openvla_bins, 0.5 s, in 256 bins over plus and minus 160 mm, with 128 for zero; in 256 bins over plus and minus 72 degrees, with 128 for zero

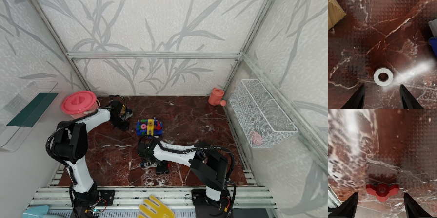R 4 326 718, 22 60 77, -9 -77 63, 70. L -277 130 883, 12 47 88, 87 38 -32, 47. Camera 797, 0 -64 -77

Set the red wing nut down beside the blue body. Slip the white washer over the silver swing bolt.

130 134 135 128 128 128 190 129 132 137 128 128 128 129
